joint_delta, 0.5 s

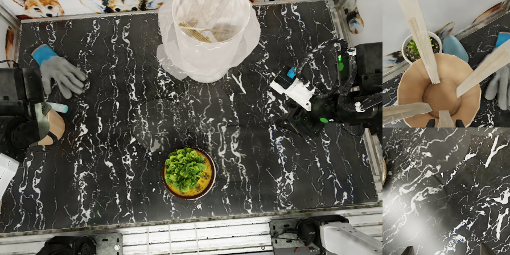R joints 1 80 74 -67 -24 -44, 291 -230 197, 23 40 -89, 77 -64 -9, 54. L joints -4 82 69 -49 -41 -50, 335 387 216, 40 63 -67, 83 -55 -2, 19. Camera 136 0 746, 24 -1 -97, -7 -100 -1

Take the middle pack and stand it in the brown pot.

R500500500500500500501 L499503476507499500481
